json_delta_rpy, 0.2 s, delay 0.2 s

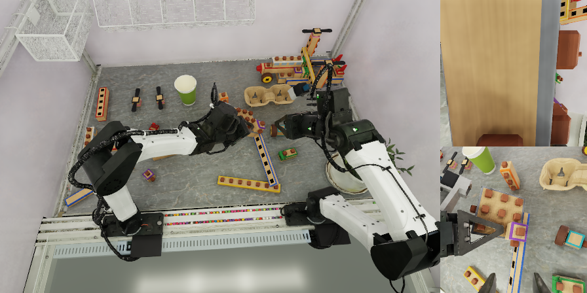R 236 -194 224, 58 47 -66, 35 -88 -32, 33. L 281 -96 125, 45 -67 -59, 7 -63 77, 43. Camera -163 7 844, 47 -1 -88, -6 -100 -2

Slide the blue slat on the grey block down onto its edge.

{"left": {"position": {"x": -0.2, "y": 4.8, "z": 4.0}, "rotation": {"roll": -4.2, "pitch": 1.1, "yaw": 2.1}, "grip": 0.00}}
